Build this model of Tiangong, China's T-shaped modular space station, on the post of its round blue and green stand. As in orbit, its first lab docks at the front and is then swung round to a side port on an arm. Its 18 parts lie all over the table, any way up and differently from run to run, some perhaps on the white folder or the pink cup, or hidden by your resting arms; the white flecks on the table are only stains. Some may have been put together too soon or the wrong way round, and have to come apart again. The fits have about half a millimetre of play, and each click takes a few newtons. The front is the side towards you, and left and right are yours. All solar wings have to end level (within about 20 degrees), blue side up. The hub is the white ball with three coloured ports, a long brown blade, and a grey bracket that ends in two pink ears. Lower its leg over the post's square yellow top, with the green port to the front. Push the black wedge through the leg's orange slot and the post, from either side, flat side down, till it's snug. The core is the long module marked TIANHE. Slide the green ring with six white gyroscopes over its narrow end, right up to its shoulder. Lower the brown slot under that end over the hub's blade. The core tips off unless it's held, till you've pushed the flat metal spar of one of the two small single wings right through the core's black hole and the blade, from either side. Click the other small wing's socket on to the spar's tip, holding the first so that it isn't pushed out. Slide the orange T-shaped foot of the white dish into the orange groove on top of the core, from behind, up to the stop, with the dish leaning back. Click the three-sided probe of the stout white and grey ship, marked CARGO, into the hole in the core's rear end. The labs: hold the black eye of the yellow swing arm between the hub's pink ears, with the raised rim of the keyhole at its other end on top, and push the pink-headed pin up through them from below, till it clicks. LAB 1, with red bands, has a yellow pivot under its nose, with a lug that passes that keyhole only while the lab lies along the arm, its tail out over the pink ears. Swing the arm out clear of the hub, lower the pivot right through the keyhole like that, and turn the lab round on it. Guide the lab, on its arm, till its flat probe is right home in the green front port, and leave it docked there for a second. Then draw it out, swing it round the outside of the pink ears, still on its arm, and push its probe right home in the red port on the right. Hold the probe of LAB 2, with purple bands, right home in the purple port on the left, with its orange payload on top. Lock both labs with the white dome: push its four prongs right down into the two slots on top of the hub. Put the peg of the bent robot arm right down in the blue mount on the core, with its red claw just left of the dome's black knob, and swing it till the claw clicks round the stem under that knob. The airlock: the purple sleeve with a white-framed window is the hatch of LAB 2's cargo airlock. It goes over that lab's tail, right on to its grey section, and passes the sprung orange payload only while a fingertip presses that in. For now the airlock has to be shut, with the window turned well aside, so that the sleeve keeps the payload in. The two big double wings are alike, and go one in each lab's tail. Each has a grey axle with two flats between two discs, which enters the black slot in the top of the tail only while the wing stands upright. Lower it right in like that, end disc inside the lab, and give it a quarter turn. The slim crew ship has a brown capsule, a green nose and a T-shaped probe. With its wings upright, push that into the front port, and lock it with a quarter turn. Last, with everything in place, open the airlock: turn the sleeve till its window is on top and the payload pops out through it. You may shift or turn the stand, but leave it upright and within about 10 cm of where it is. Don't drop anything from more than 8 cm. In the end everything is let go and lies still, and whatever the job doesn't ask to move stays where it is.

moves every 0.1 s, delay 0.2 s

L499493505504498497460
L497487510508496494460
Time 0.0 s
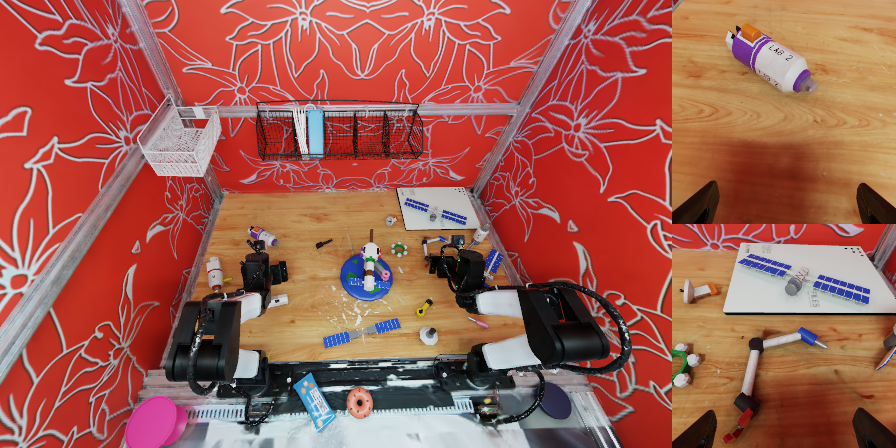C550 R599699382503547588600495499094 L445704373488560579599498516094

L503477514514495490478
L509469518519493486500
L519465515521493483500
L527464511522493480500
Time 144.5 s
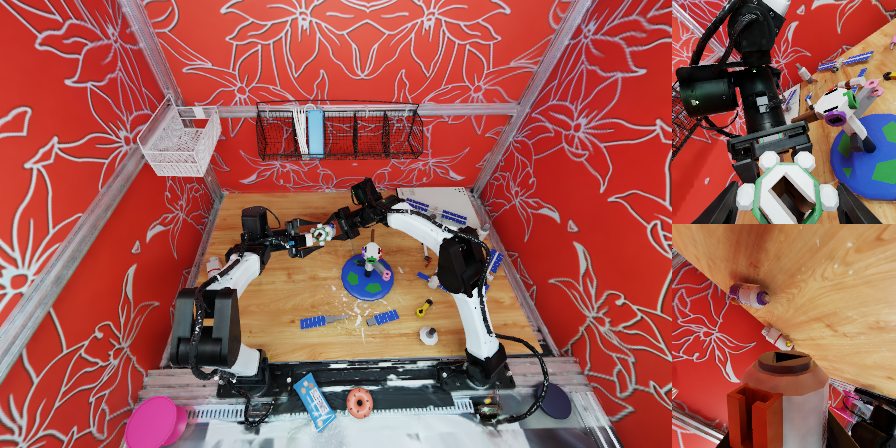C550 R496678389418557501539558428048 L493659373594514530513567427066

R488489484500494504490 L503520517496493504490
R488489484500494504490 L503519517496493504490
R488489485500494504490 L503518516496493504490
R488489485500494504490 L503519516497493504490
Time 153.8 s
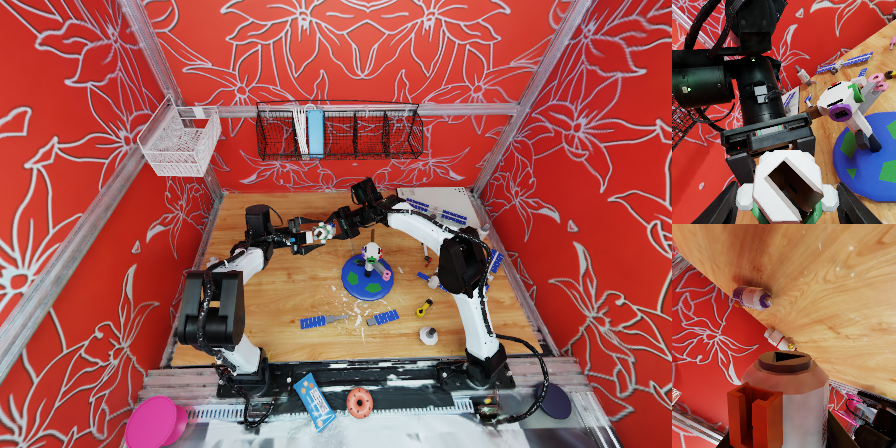C550 R496678390418558503538558428048 L494662377596512526512566426066

R488491483500492504490
R488491483500492504490 L501501501
R488491483500492505490 L501503503500495503490
R488491483500492505490 L500505505499492506490
R488491483500492504490 L499505506501493504490
R489492484500492504490 L499505507503494502490
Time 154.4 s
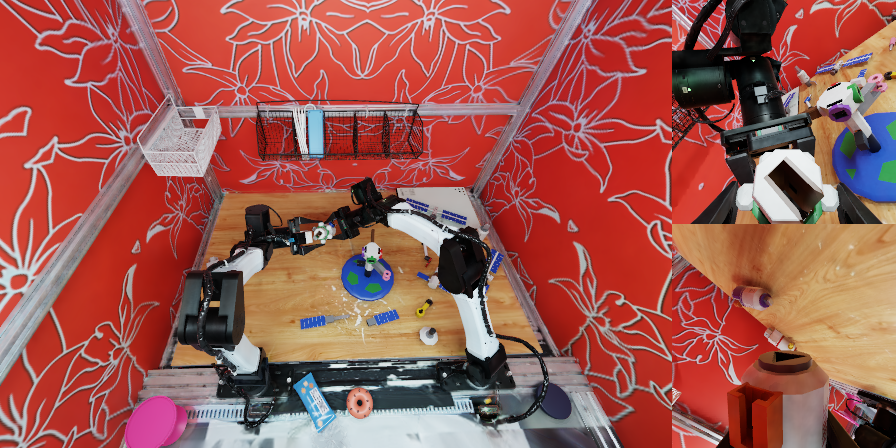C550 R496678390418557503538558428048 L494662377596512526512566426066

R490492484500492504490 L500505507501497500490
R490492484500492504490 L501505506500498499490
R490492484499492504490 L501507506497498500490
R489493484499492504490 L500507505494498501490
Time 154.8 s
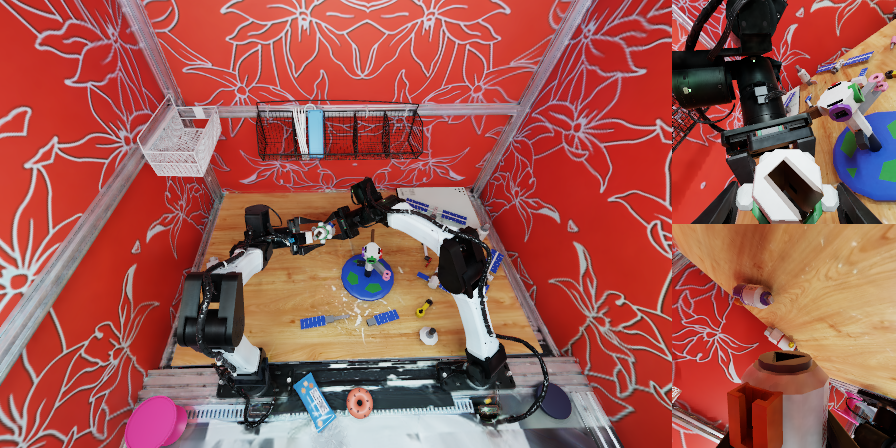C550 R495678390418557503538558428048 L494662376596512526512567427066

R489493484499492504490 L501507504494495504490
R489493484499492504490 L501508504494494506490
R489493484499492504490 L501507505497493506490
R489492484499492504490 L500507505500491506490
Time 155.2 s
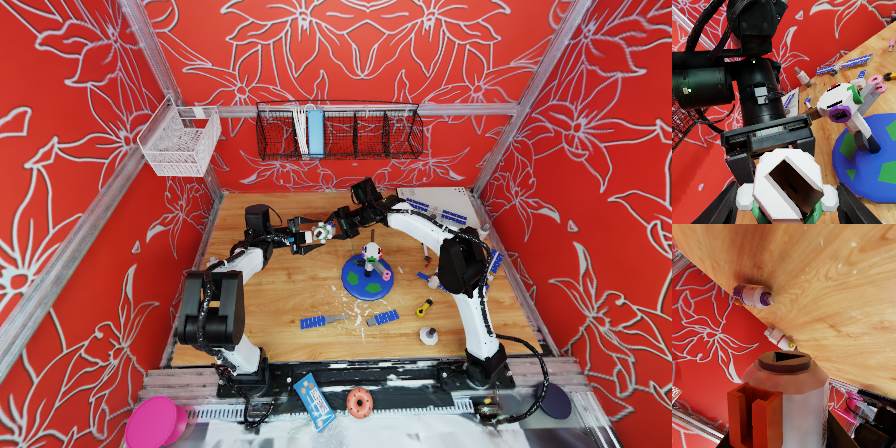C550 R495678390418557503538558428048 L494662376596512525512566426066

R490492484500492504490 L500506506500493504490
R490493485500493503490 L499507507500495502490
R490494485500493503490 L499507507500495502490
R490494485500493503490 L500507507500495502490
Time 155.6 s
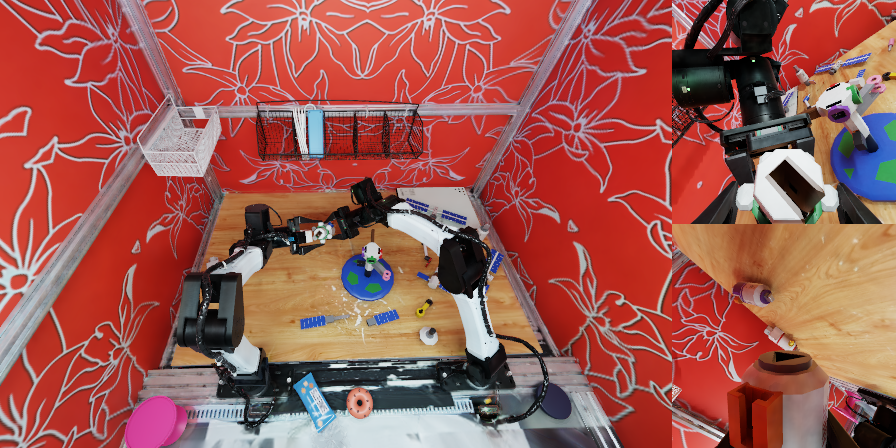C550 R495677389417556502538558428048 L494662376596513526511565425066

R491494485499493503490 L499508507500495502490
R490494485500493503490 L499508507500495502490
R490494485500493503490 L499508507500495502490
R490494485499493503490 L500508507500495502490
R491494485499493503490 L500508507500495502490
R491494485499493503490 L499508507500495502490
R490494484499493503490 L501510508499495502490
R491494485499493503490 L503512510499494503490
R491494485499493503490 L504513511499494503490
R491494484499493503490 L504515512499494503490
R490494484499493503490 L504516514499494504490
R490494484499493503490 L504517514499494504490
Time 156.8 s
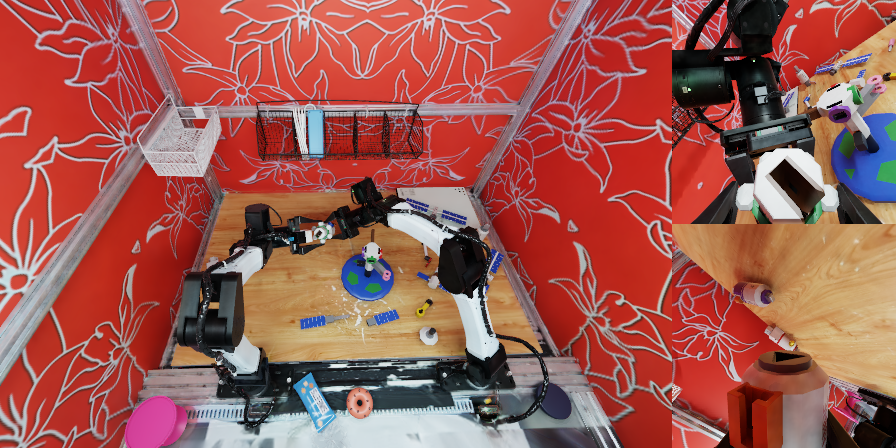C550 R495677390417556502538559428048 L494661376596512526511566425066

R489494483499492503490 L504519515498493504490
R489494482499492503490 L504520517498493505490
R488493482499492503490 L504521517497492505490
R488493481499491504490 L504520516497492505490
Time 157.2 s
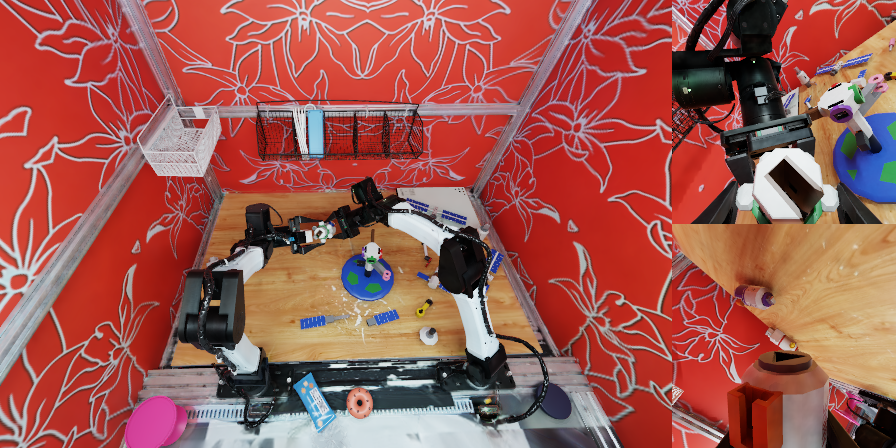C550 R496678390418557503538559428048 L494662377596511525511567426066

R487492480499491504490 L503519515497492505490
R486492480499491504490 L503519515497492505490
R486492479499491504490 L502519514496492505490
R486492479499491504490 L502519514496491505490
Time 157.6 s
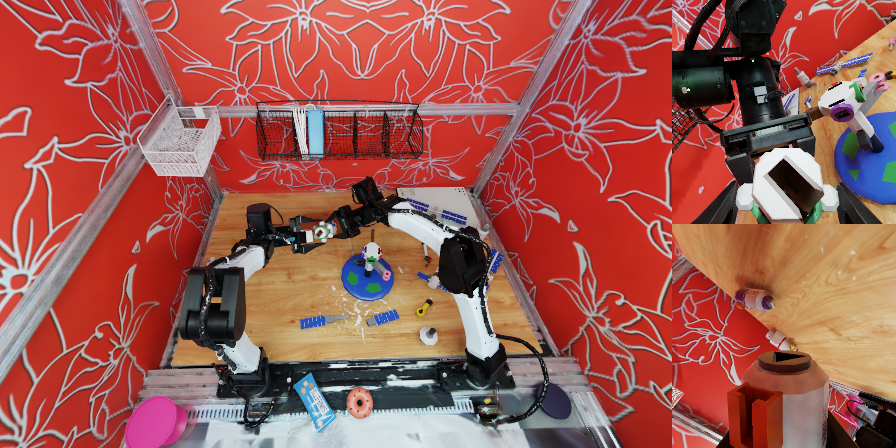C550 R496678391418557504537558428048 L495662378596511524511567427066

R486492479499491505490 L502518514496491505490
R486491479499491505490 L502518514496491505490
R486492479499491505490 L502518514496491505490
R486491479498491504490 L500520512494491505490
R486491479498491504490 L499522511493491505490
R486491479499491505490 L497523510491491505490
R486491479499491505490 L495525508490491505490
R486491479498491504490 L495525508490491505490
R486491480499491505490 L496524508490491505490
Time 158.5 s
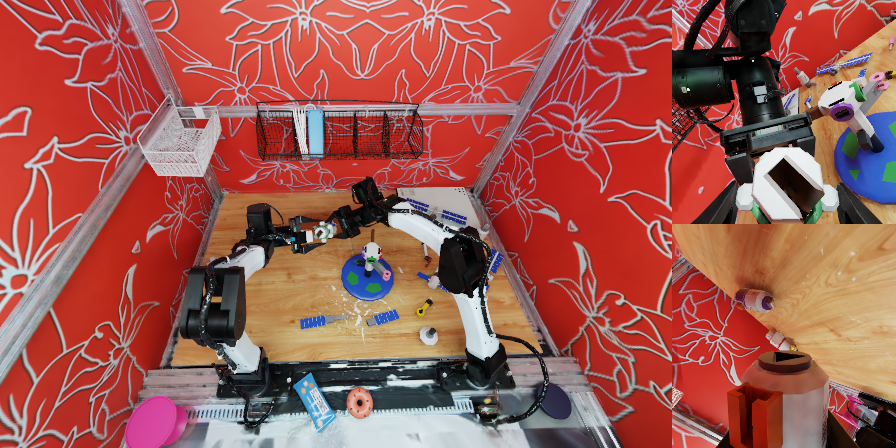C550 R496678391418558504538558428048 L495663378596511524511567427066

R486491480499491505490 L498525509491492505490
R486490481499491505490 L500526510491492505490
R487490481499491505490 L500527511492492505490
R487490481499491505490 L500528513492492505490
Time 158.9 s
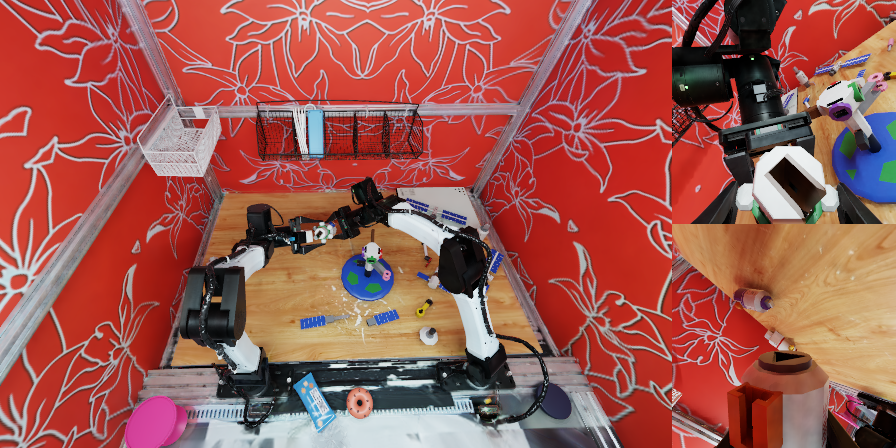C550 R496678391418558504538558428048 L495663378596511524511566425066

R487490481499491505490 L500528513492492505490
R487490481499491505490 L500527512492492505490
R486489481498491506490 L500526512492492505490
R486489481498491506490 L500526512492491505490
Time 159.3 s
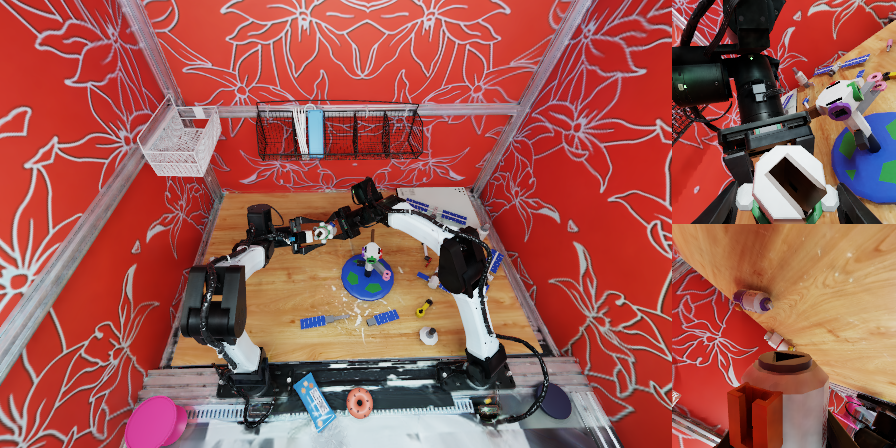C550 R496679391419558504538558428048 L495664378597511523511566425066

R486489480498491506490 L500526512492491505490
R486488480498491506490 L500526512492491505490
R485489480498491506490 L499526512492491505490
R485489480498491506490 L499526512492491505490
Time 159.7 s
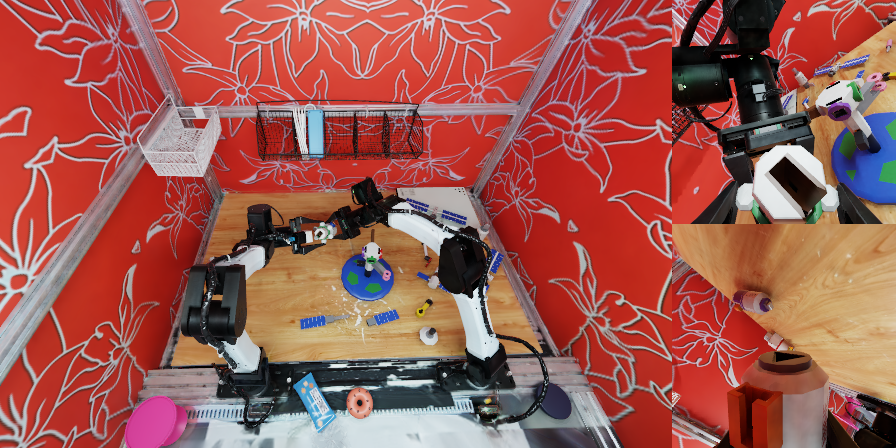C550 R497679391419558504538558428048 L495664378597511523510566425066

R485488480498491506490 L500523511493491505490
R486489480498491506490 L500520509493491505490
R486489480498491506490 L500518508494492505490
R485489480498491506490 L500515507495492504490
R485488480498491506490 L500512506495492504490
R485488480498491506490 L500510505496492504490
R485489480498491506490 L500507504497492504490
R485488480498491506490 L500505503497492503490
R486489480498491506490 L500502502498493503490
R486490481499491505490 L500503502498493503490
R487490481499491505490 L501504502498494503490
R487491482499492504490 L501505503498494503490
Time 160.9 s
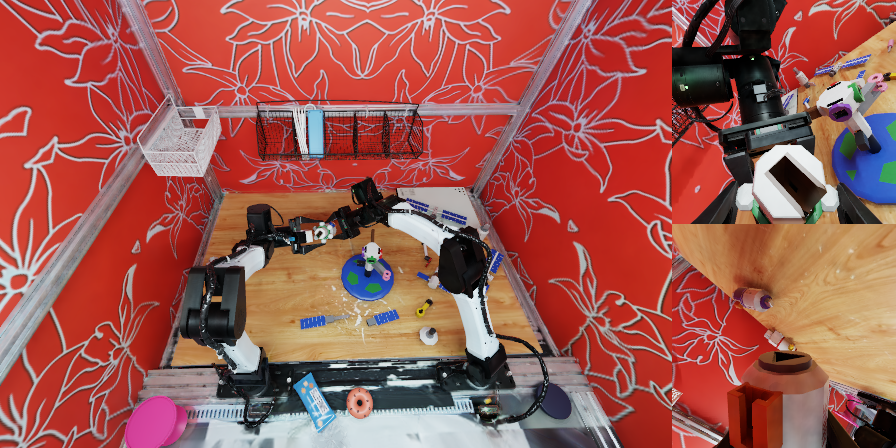C550 R496678390418557503538558428048 L495663378596511524511566425066

R487491482499492504490 L502507504498494503490
R488492482499492504490 L504509506498495503490
R488492482499492504490 L504510507498495503490
R488491482499492504490 L504512509498494503490
R488491482499492504490 L505514511498494503490
R487492482499492504490 L505514511498494503490
R487492482499492504490 L505516513498494503490
